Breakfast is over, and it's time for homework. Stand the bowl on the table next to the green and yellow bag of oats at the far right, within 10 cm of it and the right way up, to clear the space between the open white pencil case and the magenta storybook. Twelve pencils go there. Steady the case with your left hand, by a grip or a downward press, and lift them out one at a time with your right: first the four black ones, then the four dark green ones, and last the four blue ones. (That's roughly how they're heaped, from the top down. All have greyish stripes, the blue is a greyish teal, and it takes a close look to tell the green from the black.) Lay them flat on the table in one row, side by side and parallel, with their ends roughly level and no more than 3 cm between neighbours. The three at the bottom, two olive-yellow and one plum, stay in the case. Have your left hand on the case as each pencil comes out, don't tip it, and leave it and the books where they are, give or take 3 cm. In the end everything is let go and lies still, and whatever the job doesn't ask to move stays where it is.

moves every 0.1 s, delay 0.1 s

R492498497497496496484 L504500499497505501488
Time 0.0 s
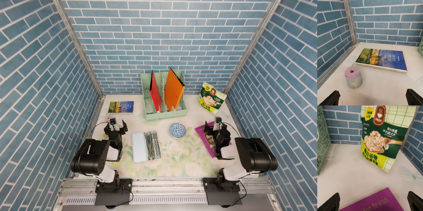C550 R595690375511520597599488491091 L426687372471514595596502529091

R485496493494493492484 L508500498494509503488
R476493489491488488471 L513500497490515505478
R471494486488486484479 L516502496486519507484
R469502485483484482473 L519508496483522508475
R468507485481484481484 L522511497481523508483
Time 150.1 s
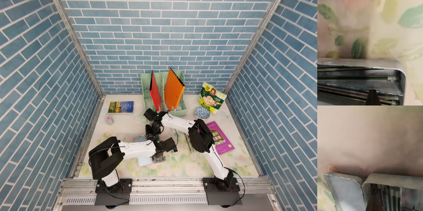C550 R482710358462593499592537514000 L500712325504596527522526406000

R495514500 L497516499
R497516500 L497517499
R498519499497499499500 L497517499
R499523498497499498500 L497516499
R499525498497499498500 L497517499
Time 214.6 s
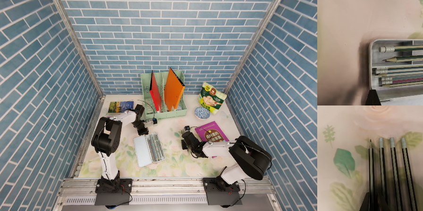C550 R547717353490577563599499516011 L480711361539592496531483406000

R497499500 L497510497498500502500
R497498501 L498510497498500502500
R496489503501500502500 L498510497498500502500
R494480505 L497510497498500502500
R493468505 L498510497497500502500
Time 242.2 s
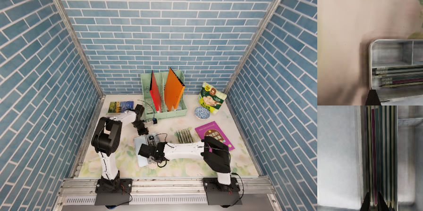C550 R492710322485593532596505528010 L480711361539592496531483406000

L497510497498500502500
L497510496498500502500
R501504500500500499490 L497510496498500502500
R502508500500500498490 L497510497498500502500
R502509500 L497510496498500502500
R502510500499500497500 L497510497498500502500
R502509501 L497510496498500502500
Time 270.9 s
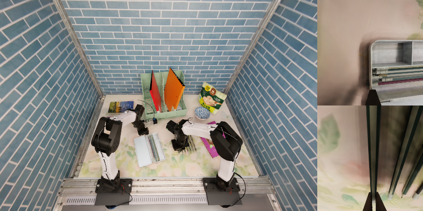C550 R534715331501598480599502517005 L481711361540592495530482406000

R507505496 L496510497498499503500
R508505495498501498496 L496510497498500503500
R508505495498501498496 L496510497498500503500
R508505494498501497496 L496510497498500503500
R507504495498500498496 L496510497498499503500
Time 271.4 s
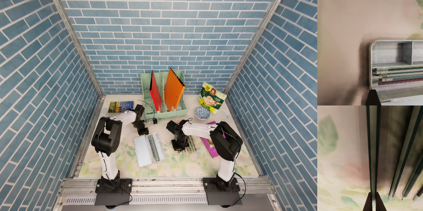C550 R535716330501598480599502517005 L481711361540592495530482406000

R504502497 L496510497498499503500
R503501498 L496510497498500503500
R502500499 L496510497498500503500
L496510497498500503500
L496510497498499503500
L496510497498499503500
L496510497498499503500
L496510497498500503500
L496510497498500503500
R501500499499500499514 L496510497498500503500
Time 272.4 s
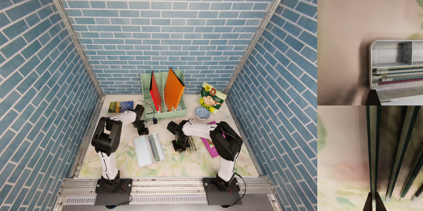C550 R536717330502598479599501517006 L481711361540592495530482406000

R500500499500500499506 L496510497498499503500
L496510497498499503500
L496510497498499503500
L496510497498500503500
L496510497498500503500
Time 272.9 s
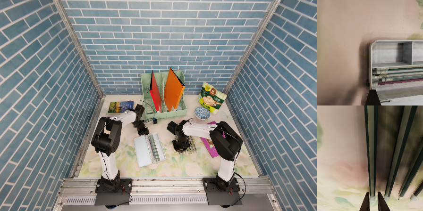C550 R536717329503598478599501517011 L481711361540592495530482406000

L496510497498500503500
R498492502500501501500 L496510497498499503500
R496485504501501502500 L496510497498499503500
R494473504 L496510497498500503500
R492463504502500502500 L496510497498500503500
R479464500507499502500 L496510497498500503500
R468468496512497501500 L496510497498499503500
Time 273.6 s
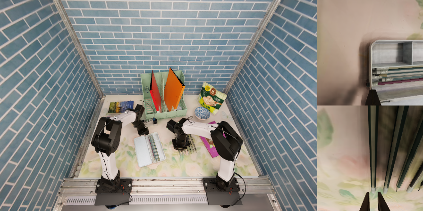C550 R534711331504598479599500517011 L481711361540592495530482406000

R469477494512497501500 L496510497498499503500
R466484496514498501489 L496510497498499503500
R464489500516500501489 L496510497498500503500
R458491501518500501500 L496510497498500503500
R451494501519499502500 L496510497498500503500
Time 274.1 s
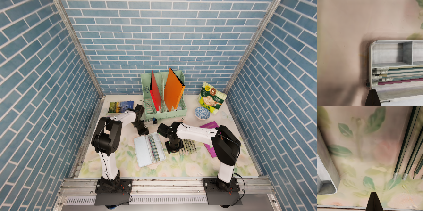C550 R521706325507600494597495525000 L481711361540592495530482406000

R451498502519499502500 L496510497498499503500
R455498505519500502500 L496510497498499503500
R465496507516501502500 L496510497498500503500
R470496508514502503500 L496510497498500503500
R473497508513501503500 L496510497498500503500
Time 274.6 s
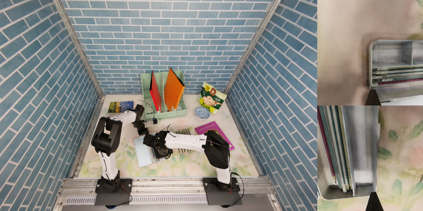C550 R506707323509599513595488529000 L481711361540592495530482406000

R474498507513501503500 L496510497498499503500
R475498505512500503500 L496510497498499503500
R479497505509500504500 L496510497498499503500
R483498506507501504500 L496510497498500503500
R485500506505502504500 L496510497498500503500
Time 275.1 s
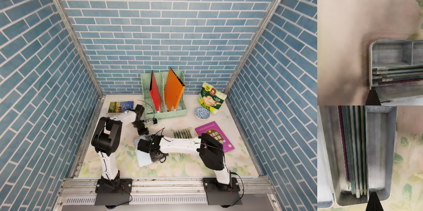C550 R502708323510597521594485529000 L481711361540592495530482406000

R485503505505502504500 L496510497498500503500
R485504504504501505500 L496510497498499503500
R485504503504501505500 L496510497498499503500
R486502503504501505500 L496510497498500503500
R489501503503501504500 L496510497498500503500
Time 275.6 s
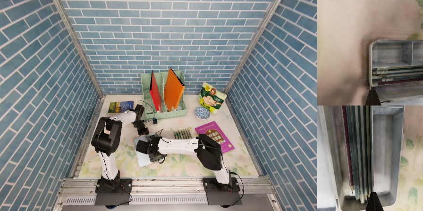C550 R500710323509597522595485528000 L481711361540592495530482406000

R490500503503501503500 L496510497498500503500
R491499504503501503500 L496510497498499503500
R491499504503501503500 L496510497498499503500
R491497504503501504500 L496510497498500503500
R491497503502500504500 L496510497498500503500
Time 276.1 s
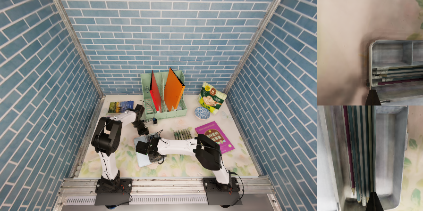C550 R499711323509597523595485528000 L481711361540592495530482406000

R493497503502500503500 L496510497498500503500
R495497502 L496510497498499503500
R497497501 L496510497498499503500
L496510497498500503500
L496510497498500503500
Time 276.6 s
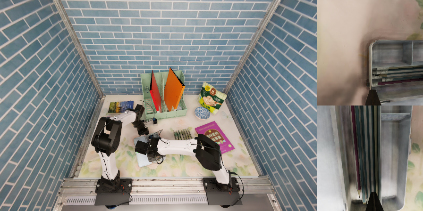C550 R497710324506597525595487527000 L481711361540592495530482406000

L496510497498500503500
L496510497498499503500
R502503499499500499500 L496510497498499503500
R504506499499500498500 L496510497498499503500
R504506499 L496510497498500503500
R505509499499500496500 L496510497498500503500
R506512498498500495500 L496510497498500503500
R506511498498500495500 L496510497498500503500
R506509498498500496500 L496510497498499503500
R506506499499500496500 L496510497498499503500
R506505499499500496500 L496510497498500503500
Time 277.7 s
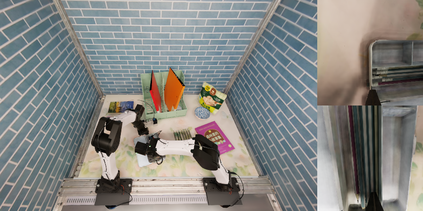C550 R498713323509597524595484527000 L481711361540592495530482406000

R507506498499500496500 L496510497498500503500
R507505498499500497500 L496510497498500503500
R506504498499500497500 L496510497498499503500
R506504498499500497500 L496510497498499503500
R506504498499500497500 L496510497498499503500
R506504498499500497500 L496510497498500503500
R506504498499500497500 L496510497498500503500
R506504498499500497500 L496510497498500503500
R506504498499500497500 L496510497498499503500
R505504498 L496510497498499503500
R505504498 L496510497498500503500
R505503499 L496510497498500503500
R505503499 L496510497498500503500
R505503499 L496510497498499503500
R505503499 L496510497498500503500
R505503498 L496510497498500503500
R504503498 L496510497498499503500
R504503498 L496510497498499503500
R504502498 L496510497498499503500
R504502498 L496510497498500503500
R504502498 L496510497498500503500
R504502498 L496510497498500503500
R504502498 L496510497498499503500
R503502498 L496510497498499503500
R503502498 L496510497498500503500
R503502498 L496510497498500503500
R503502498 L496510497498500503500
R503502498 L496510497498499503500
R503502498 L496510497498499503500
R501502498499500500500 L496510497498500503500
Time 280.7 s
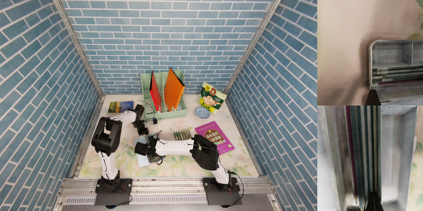C550 R498714323511597524595483527000 L481711361540592495530482406000

R500502498 L496510497498500503500
R498502498498500502500 L496510497498500503500
R496502497497500503500 L496510497498499503500
R494502497497500504500 L496510497498499503500
R492502496497500505500 L496510497498500503500
R490501496497500505500 L496510497498500503500
R489501495497500506500 L496510497498500503500
R488501495496500507500 L496510497498499503500
R487501495496500507500 L496510497498499503500
R487501495496500507500 L496510497498500503500
R487501495496500507500 L496510497498500503500
R487501495496500507500 L496510497498500503500
R487501495496500507500 L496510497498499503500
R487501495496500507500 L496510497498500503500
R487501495496500507500 L496510497498500503500
R487501495496500507500 L496510497498499503500
R487501495497500507500 L496510497498499503500
R487501495497500507500 L496510497498500503500
R487501495497500507500 L496510497498500503500
R487501496497500507500 L496510497498500503500
R487501496497500507500 L496510497498499503500
R487501496497500507500 L496510497498499503500
R487501496497500507500 L496510497498500503500
R487501496497500507500 L496510497498500503500
R487501496497500507500 L496510497498500503500
R487501496497500507500 L496510497498499503500
R487501496497500507500 L496510497498499503500
R487501497497500507500 L496510497498500503500
R487501497497500507500 L496510497498500503500
R487500496497500507500 L496510497498500503500
R487500496497500507500 L496510497498499503500
R487500496497500507500 L496510497498499503500
R487499497497500507500 L496510497498499503500
R487499496497500507500 L496510497498500503500
R486498496498500507500 L496510497498500503500
R486498496498499507500 L496510497498500503500
R487498497498500508500 L496510497498499503500
R487498498498500507500 L496510497498499503500
R487498498498500507500 L496510497498500503500
R487498497498500507500 L496510497498500503500
R487498498498500507500 L496510497498500503500
R487498498498500507500 L496510497498500503500
R487498498498500507500 L496510497498500503500
R487498497498500507500 L496510497498499503500
R487498497498500507500 L496510497498499503500
R487498498498500507500 L496510497498499503500
R487498498498500507500 L496510497498500503500
R487498498498500507500 L496510497498500503500
R487498498498500507500 L496510497498500503500
R487498498498500507500 L496510497498499503500
R487498498498500507500 L496510497498499503500
R487497497498500508500 L496510497498500503500
R486497497498500508500 L496510497498500503500
R486497497498500508500 L496510497498500503500
R487496498498500508500 L496510497498499503500
R486496498498500508500 L496510497498499503500
R486496498499500508500 L496510497498500503500
R486495497499499508500 L496510497498500503500
R486495498499500508500 L496510497498500503500
R487495499499500508500 L496510497498499503500
R487495499499500508500 L496510497498499503500
R487495499499500508500 L496510497498500503500
R487495499499500508500 L496510497498500503500
R487495499499500508500 L496510497498500503500
R487496498499500508500 L496510497498499503500
R486495498499500508500 L496510497498499503500
R487495499499500508500 L496510497498499503500
R487495499499500508500 L496510497498500503500
R487495499499500508500 L496510497498500503500
R487495499499500508500 L496510497498500503500
R487495499499500508500 L496510497498499503500
R487495499499500508500 L496510497498499503500
R487495499499500508500 L496510497498500503500
R486495499499500508500 L496510497498500503500
R486495499499500508500 L496510497498500503500
R486494499499500508500 L496510497498499503500
R486493499499500508500 L496510497498499503500
R486493499499500508500 L496510497498500503500
R486493499499500508500 L496510497498500503500
R486492499499500509500 L496510497498500503500
R486492499499500509500 L496510497498499503500
R486492499499500509500 L496510497498499503500
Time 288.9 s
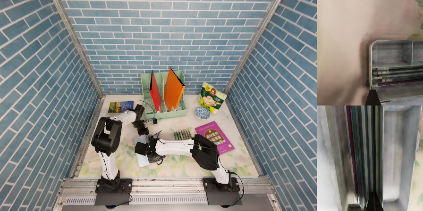C550 R498714322510597522595484528000 L481711361540592495530482406000

R486492499499499509500 L496510497498500503500
R485492499500499509500 L496510497498500503500
R485492499500500509500 L496510497498500503500
R486492499500500508500 L496510497498499503500
R486492500500500508500 L496510497498499503500
R486492500500500508500 L496510497498499503500
R486492500500500508500 L496510497498500503500
R486492500500500508500 L496510497498500503500
R486492500500500508500 L496510497498500503500
R487492501500500508500 L496510497498500503500
R488493502501500507500 L496510497498500503500
R490493503502500506500 L496510497498499503500
R492493504502500504500 L496510497498499503500
R496493505503500502500 L496510497498500503500
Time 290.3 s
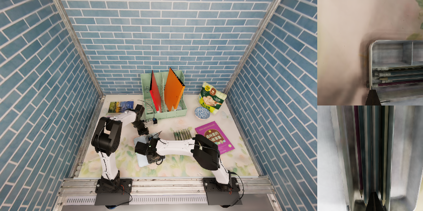C550 R495714321504598518596491528000 L481711361540592495530482406000

R498493506503500501500 L496510497498500503500
R500493505503500500500 L496510497498500503500
R500493505503500500500 L496510497498499503500
R500493505503500500500 L496510497498499503500
R500494505 L496510497498500503500
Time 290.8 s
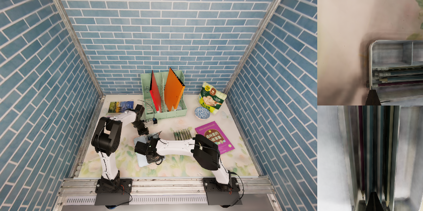C550 R495713321503598519596492528000 L481711361540592495530482406000

R500495503 L496510497498500503500
R500497502 L496510497498500503500
R500498501 L496510497498499503500
L496510497498499503500
L496510497498500503500
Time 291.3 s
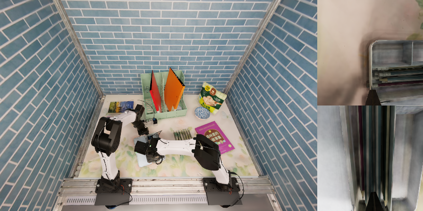C550 R494712322503598521596491528000 L481711361540592495530482406000

L496510497498500503500
L496510497498500503500
R501501500500500499500 L496510497498499503500
R503501501501500498500 L496510497498500503500
R506502501502500497500 L496510497498500503500
R508503502502500496500 L496510497498499503500
R509503503502500495500 L496510497498499503500
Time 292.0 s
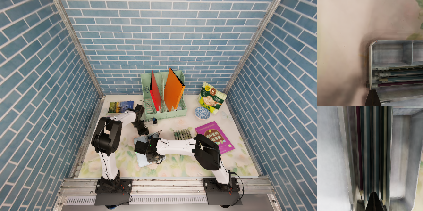C550 R495712322504597522596490527000 L481711361540592495530482406000

R510504502502500495500 L496510497498499503500
R510504502502500495500 L496510497498500503500
R510504502502500495500 L496510497498500503500
R510504501501500495500 L496510497498500503500
R509504501501500495500 L496510497498499503500
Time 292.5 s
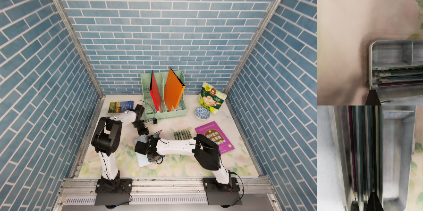C550 R497711323508597524595486527000 L481711361540592495530482406000

R507505500500500496500 L496510497498500503500
R505505500500500497500 L496510497498499503500
R504505500 L496510497498499503500
R504505500 L496510497498500503500
R503505499 L496510497498500503500
R503505499 L496510497498500503500
R503505499 L496510497498499504500
R503505499 L496510497498499503500
R503505499 L496510497498500503500
R503505499 L496510497498500503500
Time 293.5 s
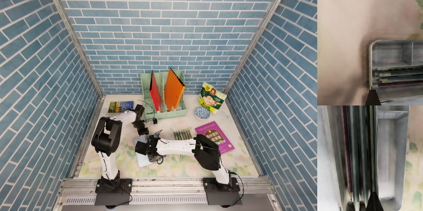C550 R498711324510596525595484527000 L481711361540592495530482406000

R503505499 L495510497498500503500
R502504499 L496510497498499503500
R502504499 L496510497498500503500
R501503500 L496510497498500503500
R501502500 L496510497498499503500
L496510497498499503500
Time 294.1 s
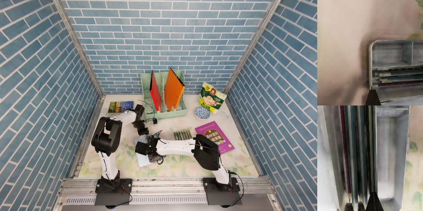C550 R499712323511596525595483527000 L481711361540592495530482406000

L495510497498499504500
R501503500 L496510497498500504500
R501504500500500498500 L496510497498500503500
R501504500 L495510497498500504500
R501504500 L495510497498499504500
L495510497498499504500
R501502500 L495510497498500504500
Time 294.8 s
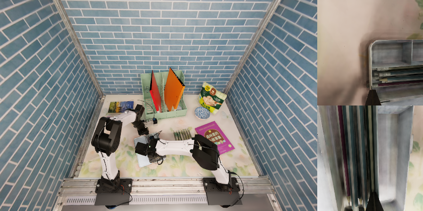C550 R499714323512596525594481527000 L481711361540592495530482406000

L495510497498500504500
L495510497498500504500
L495510497498499504500
L495510497498499504500
L495510497498500504500
L495510497498500504500
L495510497498500504500
L495510497498499504500
L495510497498499504500
L495510497498499504500
L495510497498500504500
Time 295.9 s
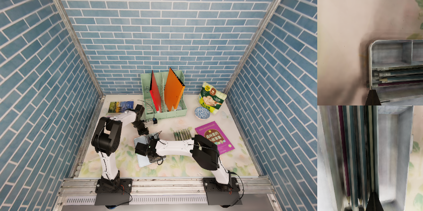C550 R499714323512596525594481527000 L481711361540592495530482406000

L495510497498500504500
L495510497498500504500
R499501498 L495510497498499504500
R497501498498500501500 L495510497498499504500
R496501498498500501514 L495510497498499504500
R496501498498500502507 L495510497498500504500
R495501497498500502508 L495510497498500504500
R497500498497500501500 L495510497498500504500
R495500497497500502500 L495510497498499504500
R497500498497500501500 L495510497498499504500
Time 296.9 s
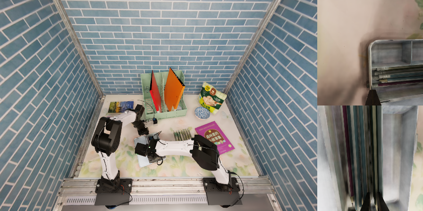C550 R499714323511596525594482528010 L481711361540592495530482406000

R497500498497500501500 L495510497498499504500
R497500497497500501500 L495510497498500504500
R497500498497500501500 L495510497498500504500
R497500498 L495510497498500504500
R497500498 L495510497498499504500
R497500499 L495510497498499504500
R497500499 L495510497498499504500
R497500499 L495510497498500504500
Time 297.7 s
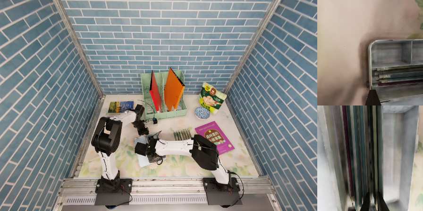C550 R499714323511596524594482528010 L481711361540592495530482406000

R497500499 L495510497498500504500
R497500499 L495510497498500504500
R497500499 L495510497498499504500
R498500499 L495510497498499504500
R498500499 L495510497498499504500
R498500499 L495510497498500504500
R498500499 L495510497498500504500
L495510497498500504500
R498500500500501502500 L495510497498499504500
R497500499 L495510497498499504500
R497500499499501502490 L495510497498499504500
R497500499499500502490 L495510497498500504500
R495501499499500503500 L495510497498500504500
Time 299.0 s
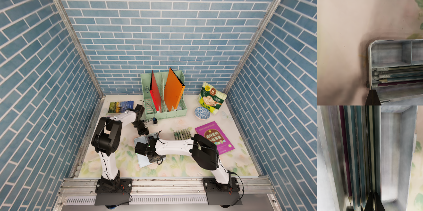C550 R499714323512597523594482528000 L481711361540592495530482406000

R496501499 L495510497498500504500
R498500500 L495510497498499504500
L495510497498499504500
R503499503 L495510497498499504500
R504497503503500499500 L495510497498500504500
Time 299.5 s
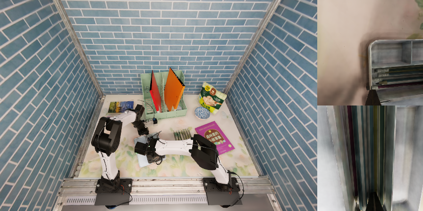C550 R496715322508598520595487528000 L481711361540592495530482406000

R504496503503500499500 L495510497498500504500
R504496503503500499500 L495510497498500504500
R504496503503500499500 L495510497498499504500
R503496503 L495510497498499504500
R503497503 L495510497498499504500
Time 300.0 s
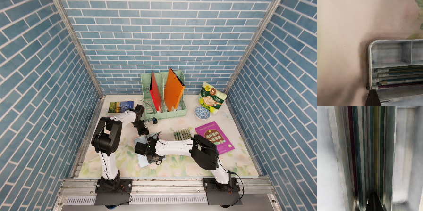C550 R496715322508597521595486528000 L481711361540592495530482406000

R503497502 L495510497498500504500
R503497501 L495510497498500504500
R502497501 L495510497498500504500
R501497500 L495510497498499504500
R500497500 L495510497498499504500
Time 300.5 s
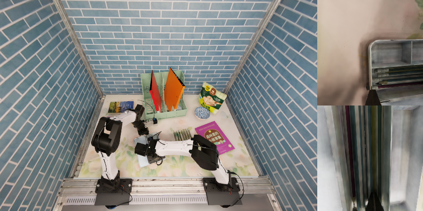C550 R497715322509597523595485528000 L481711361540592495530482406000

R499497500 L495510497498499504500
R498497500 L495510497498500504500
R497497500 L495510497498500504500
R496497500 L495510497498500504500
R496497501 L495510497498499504500
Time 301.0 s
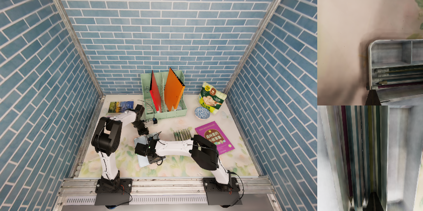C550 R498715322510597523594484528000 L481711361540592495530482406000

R496495501 L495510497498499504500
R495492501500501503500 L495510497498499504500
R495491501500500503500 L495510497498500504500
R494489501501501504500 L495510497498500504500
R497490502501501502500 L495510497498500504500
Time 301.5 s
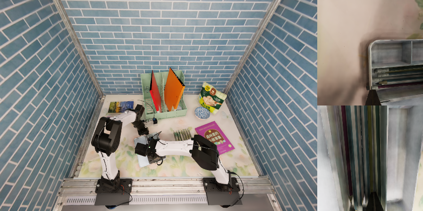C550 R498714322509597523595484528000 L481711361540592495530482406000

R501492502501500500500 L495510497498499504500
R501495502 L495510497498499504500
R499495502 L495510497498499504500
R498495502 L495510497498500504500
R497495503 L495510497498500504500
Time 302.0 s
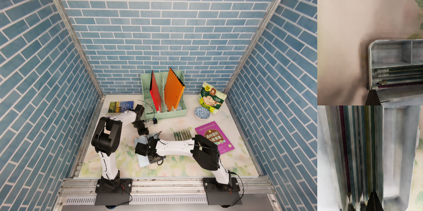C550 R499714322511597523594483528000 L481711361540592495530482406000

R497495503 L495510497498500504500
R497495503 L495510497498499504500
R497495503 L495510497498499504500
R497495502 L495510497498499504500
R498497502 L495510497498500504500
L495510497498500504500
L495510497498500504500
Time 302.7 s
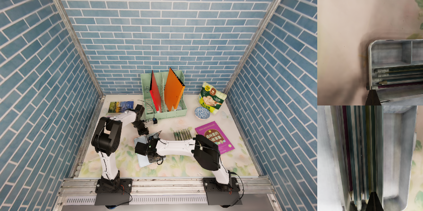C550 R498712323509597524595484528000 L481711361540592495530482406000

L495510497498499504500
L495510497498499504500
L495510497498499504500
R500501500500501500514 L495510497498500504500
R500501500500500500509 L495510497498500504500
R500501500500500500506 L495510497498500504500
L495510497498499504500
L495510497498499504500
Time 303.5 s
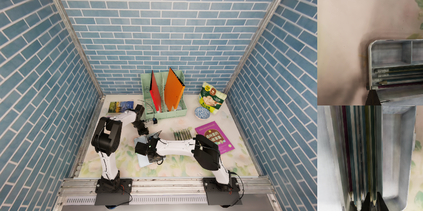C550 R498712323509597524595484528008 L481711361540592495530482406000

L495510497498499504500
L495510497498500504500
R500504499 L495510497498500504500
R501507499499500498500 L495510497498500504500
R501507499 L495510497498499504500
R502508499 L495510497498499504500
R502510499 L495510497498499504500
R503511499499500497500 L495510497498500504500
R503512498499500497500 L495510497498500504500
R503512498499500497500 L495510497498500504500
R503512498499500497500 L495510497498499504500
R503512498499500497500 L495510497498499504500
R503512498499500497500 L495510497498499504500
R502512499499500497500 L495510497498500504500
R502510499 L495510497498500504500
R501506499 L495510497498500504500
L495510497498499504500
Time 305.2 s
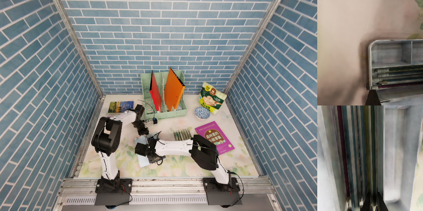C550 R499715323512597523594482528008 L481711361540592495530482406000

L495510497498499504500
L495510497498499504500
L495510497498500504500
L495510497498500504500
L495510497498500504500
L495510497498499504500
R501502499 L495510497498499504500
L495510497498499504500
L495510497498500504500
R501502500499500499492 L495510497498500504500
R501501500500500499492 L495510497498500504500
R500502499499500500495 L495510497498499504500
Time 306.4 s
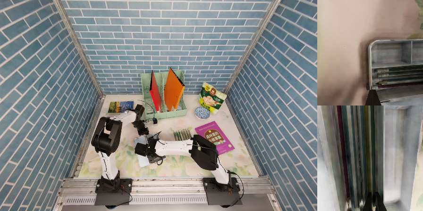C550 R499715323512597523594482528005 L481711361540592495530482406000

L495510497498499504500
L495510497498499504500
R497496500 L495510497498500504500
R494490501500500501496 L495510497498500504500
R494484501 L495510497498500504500
R495479501 L495510497498499504500
R504472502500501502496 L495510497498499504500
R513466504499502503496 L495510497498499504500
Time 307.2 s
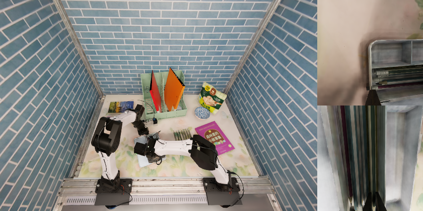C550 R498714323512596523594481528005 L481711361540592495530482406000

R527469507499503506496 L495510497498500504500
R538471511499504508496 L495510497498500504500
R545476513499505509496 L494510497498500504500
R543481517500505509496 L494509497499499504500
R540485516500505510496 L494508498499499504500
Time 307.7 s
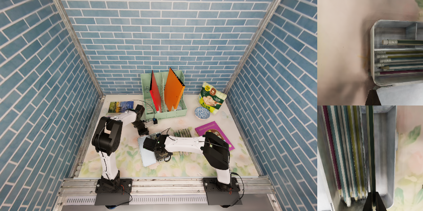C550 R514710326510598519597486522005 L481712361540591495530481406000

R534487514500503512496 L494507498499499504500
R520487509500500510496 L495507498499500504500
R514490510501499511496 L495507498499500504500
R509494510502499512496 L495507498499500503500
R512496508502499511496 L495507497499499503500
